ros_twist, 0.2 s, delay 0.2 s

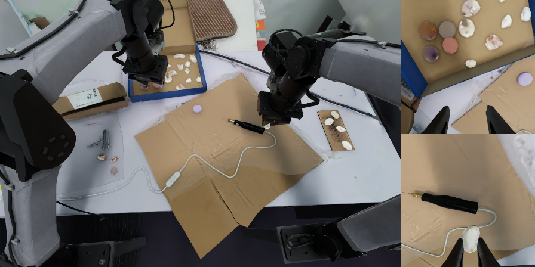R 309 -217 91, 0 0 -100, -18 -98 0, 18. L 450 101 108, 14 -8 -99, -28 -96 3, 46. Camera 61 7 564, 42 -6 -90, -7 -100 3

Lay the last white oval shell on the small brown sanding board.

right_twist: {linear: {x: -0.009, y: -0.088, z: 0.002}, angular: {x: -0.01, y: 0.00, z: 0.06}}
right_gripper: {position: 0.015}
left_twist: {linear: {x: -0.018, y: -0.051, z: -0.015}, angular: {x: 0.01, y: 0.00, z: -0.07}}
left_gripper: {position: 0.046}
